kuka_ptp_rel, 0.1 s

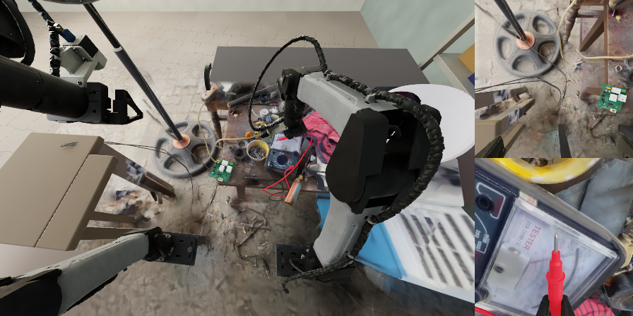R joints 13 122 101 -69 11 -93, 408 -171 85, 5 -19 -98, 96 27 0, 10. L joints 14 77 98 -83 7 11, 277 278 318, 48 0 -88, 2 -100 1, 93. Camera 66 -18 574, 43 7 -90, 9 -100 -3

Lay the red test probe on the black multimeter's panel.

R: GRIP(0.0)
